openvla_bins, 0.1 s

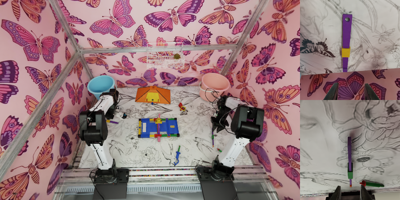R 455 214 866, -9 87 48, 96 20 -18, 23. L -301 122 907, -38 56 74, -12 76 -64, 33. Camera 872, -2 -63 -78

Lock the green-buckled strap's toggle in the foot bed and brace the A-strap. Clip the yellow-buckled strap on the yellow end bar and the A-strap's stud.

128 128 128 128 128 128 64 128 131 132 128 128 128 91
